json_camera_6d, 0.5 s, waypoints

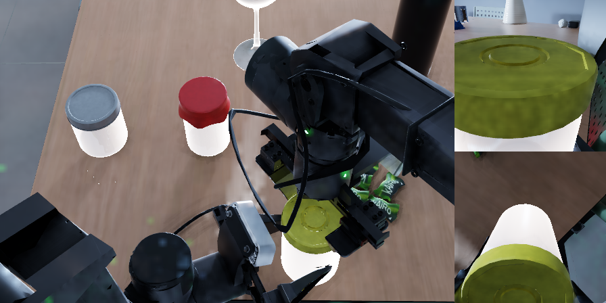R 97 75 672, 4 58 81, 58 65 -49, 75. L 93 112 719, 92 -32 22, 39 74 -55, 70. Camera 705, -5 -58 -81
{"right": {"position": [0.097, 0.075, 0.672], "rotation": [0.816, -0.490, 0.305, 0.576, 0.651, -0.495], "gripper": 0.075}, "left": {"position": [0.093, 0.112, 0.719], "rotation": [-0.010, -0.591, -0.807, 0.386, 0.742, -0.548], "gripper": 0.070}}

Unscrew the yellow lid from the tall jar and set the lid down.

{"right": {"position": [0.096, 0.074, 0.673], "rotation": [0.356, -0.773, 0.525, 0.933, 0.269, -0.238], "gripper": 0.034}, "left": {"position": [0.093, 0.112, 0.720], "rotation": [-0.002, -0.596, -0.803, 0.393, 0.738, -0.548], "gripper": 0.030}}
